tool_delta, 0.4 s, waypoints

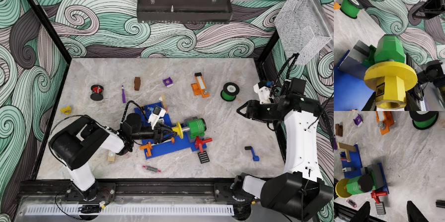R 307 669 360, -41 81 42, 89 45 0, 49. L 34 777 320, 98 18 10, 20 -70 -69, 36. Camera 890, 1 88 48, 100 -1 0

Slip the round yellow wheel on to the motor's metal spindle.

R500500500500500500499 L498498501500498498464
